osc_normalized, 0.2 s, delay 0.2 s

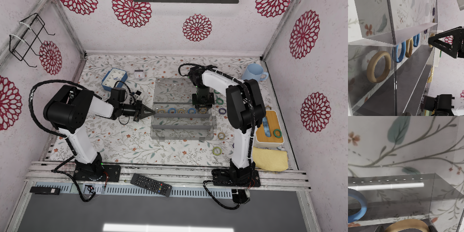R 324 -171 49, -3 -13 -99, 2 -99 13, 36. L 290 81 54, 11 -94 -32, 3 -32 95, 0. Camera -178 -43 831, 50 2 -86, 3 -100 0

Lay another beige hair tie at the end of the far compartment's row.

[-0.009, 0.004, -0.041, 0.000, -0.007, 0.010, 0.39, -0.001, -0.003, 0.000, 0.000, 0.000, 0.000, 1.00]
